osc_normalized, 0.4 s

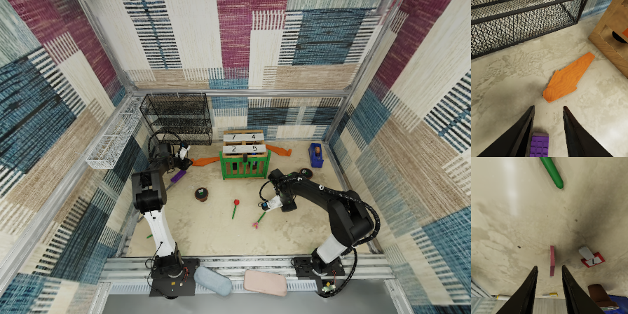R 249 -200 49, 3 -15 -99, 98 19 0, 36. L 536 326 63, 60 -37 -70, -50 -86 2, 41. Camera -124 30 897, 64 1 -77, -1 -100 -2

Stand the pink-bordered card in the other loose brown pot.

[-0.006, -0.018, -0.063, -0.010, 0.020, 0.006, 0.24, 0.000, 0.000, -0.002, 0.000, 0.000, 0.000, 0.09]
